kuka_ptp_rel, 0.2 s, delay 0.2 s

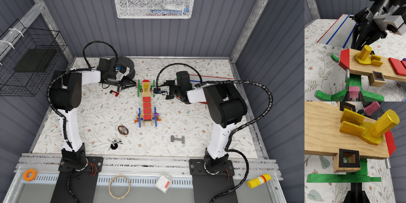R joints 21 106 51 23 -32 -72, 404 -57 83, 48 75 -46, 70 -1 72, 13. L joints -9 119 77 -16 72 57, 405 77 114, 1 -96 -27, -100 -1 0, 11. Camera -189 -47 818, 56 3 -83, 3 -100 -1

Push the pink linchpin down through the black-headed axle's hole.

R: GRIP(0.0)
L: PTP_REL {A1 -0.02, A2 0.02, A3 -0.26, A4 0.29, A5 -0.01, A6 -0.04}
L: GRIP(0.0)
